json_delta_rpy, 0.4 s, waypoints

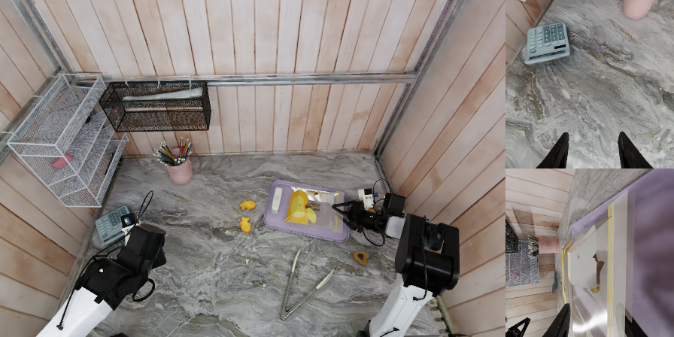R 428 -320 56, 58 71 -39, -12 -41 -91, 43. L 251 274 181, 62 24 -74, 36 -93 0, 48. Camera -61 -26 894, 64 0 -77, -2 -100 -2

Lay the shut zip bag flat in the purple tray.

{"right": {"position": {"x": -23.3, "y": -30.7, "z": 9.7}, "rotation": {"roll": 0.1, "pitch": -0.4, "yaw": -0.1}, "grip": 0.47}, "left": {"rotation": {"roll": 0.0, "pitch": -0.1, "yaw": 0.0}}}
